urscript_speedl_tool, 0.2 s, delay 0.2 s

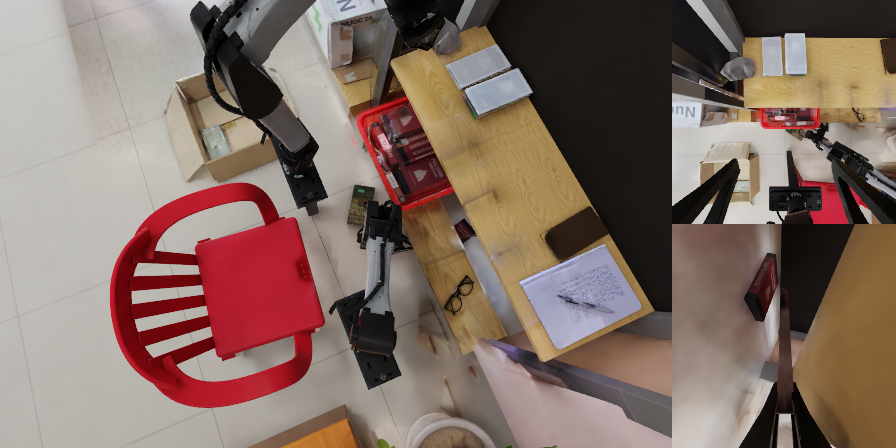R 284 1127 152, 98 18 -13, 20 -97 14, 12. L 143 467 462, 44 88 17, 38 -1 -93, 93. Camera 1232, 0 98 20, 100 0 0

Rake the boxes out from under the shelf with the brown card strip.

speedl(in_tool([-0.003, 0.000, 0.000, 0.00, 0.00, 0.00]), a=5) # right
rq_move(255) # right
speedl(in_tool([0.000, 0.000, 0.000, 0.00, 0.00, 0.00]), a=5) # left
rq_move(0) # left
